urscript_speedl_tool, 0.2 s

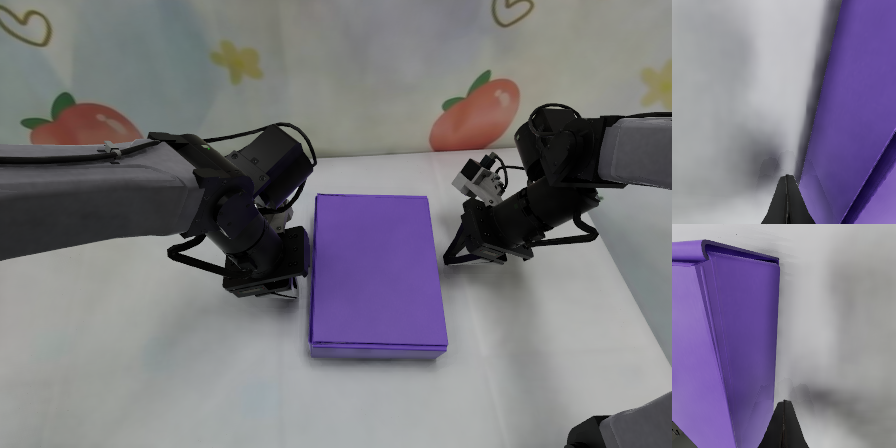R 195 506 266, -49 87 -2, 87 49 7, 0. L -28 514 215, 36 93 -6, 93 -35 8, 0. Camera 541, 5 85 53, 100 -6 0

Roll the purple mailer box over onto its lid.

speedl(in_tool([-0.002, -0.001, 0.000, 0.00, 0.00, -0.02]), a=5) # right
rq_move(255) # right
speedl(in_tool([-0.004, -0.003, -0.001, 0.00, 0.00, 0.00]), a=5) # left
rq_move(255) # left
